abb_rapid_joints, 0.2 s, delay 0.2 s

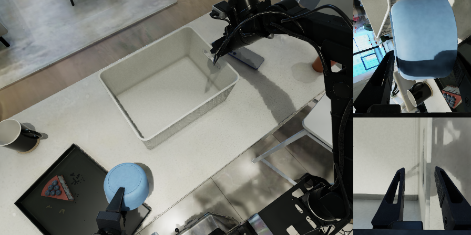R joints -1 126 -111 36 5 -3, 533 -329 188, 52 8 -85, 8 -100 -4, 35. L joints -38 92 -12 -54 2 93, 278 133 182, 68 -51 -53, -43 31 -85, 64. Camera 193 34 724, 34 -21 -92, -52 -85 0
T_ROB_R: MoveAbsJ [-0.7,126.2,-110.7,35.7,4.7,-3.3], vmax, fine, tool0;
T_ROB_R: g_MoveTo 34.6;
T_ROB_L: MoveAbsJ [-37.8,91.7,-11.9,-54.1,2.3,92.5], vmax, fine, tool0;
T_ROB_L: g_MoveTo 63.9;

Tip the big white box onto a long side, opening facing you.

T_ROB_R: g_MoveTo 35.2;
T_ROB_L: MoveAbsJ [-37.6,92.1,-11.3,-54.6,1.6,93.2], vmax, fine, tool0;
T_ROB_L: g_MoveTo 57.3;
